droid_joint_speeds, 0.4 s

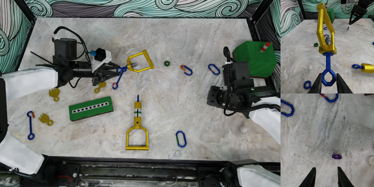R joints 8 72 40 -35 5 20, 273 -287 72, 39 -4 -92, -22 -97 -6, 36. L joints -11 102 52 6 60 44, 358 88 127, 19 -92 -33, -98 -17 -8, 25. Camera -2 -18 698, 42 3 -91, 2 -100 -2

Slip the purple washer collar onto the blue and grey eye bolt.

[-0.01, -0.01, -0.01, 0.01, -0.01, -0.01, 0.61, 0.00, 0.00, 0.00, 0.00, 0.00, 0.00, 1.00]
